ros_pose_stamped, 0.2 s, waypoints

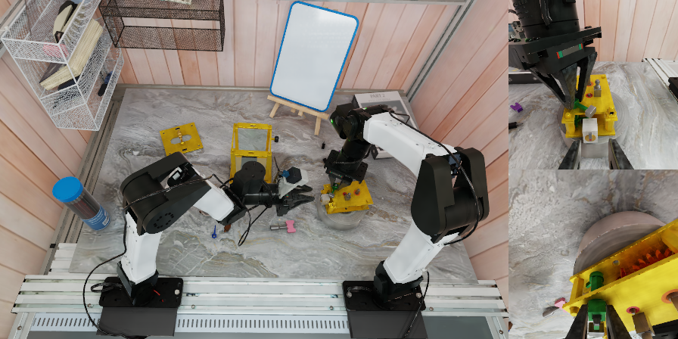R 277 -204 101, -11 7 -99, -45 -89 -2, 13. L 235 -120 119, 11 -98 -16, -99 -11 -1, 23. Camera -151 41 839, 54 -2 -84, 1 -100 2
right_pose: {position: {x: 0.2772, y: -0.2036, z: 0.1011}, orientation: {x: -0.971, y: 0.232, z: 0.063, w: 0.023}}
right_gripper: {position: 0.0133}
left_pose: {position: {x: 0.2349, y: -0.1198, z: 0.1193}, orientation: {x: 0.565, y: -0.511, z: 0.485, w: 0.430}}
left_gripper: {position: 0.0234}

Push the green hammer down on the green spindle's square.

right_gripper: {position: 0.0262}
left_pose: {position: {x: 0.2349, y: -0.1198, z: 0.1194}, orientation: {x: 0.564, y: -0.511, z: 0.485, w: 0.430}}
left_gripper: {position: 0.0238}
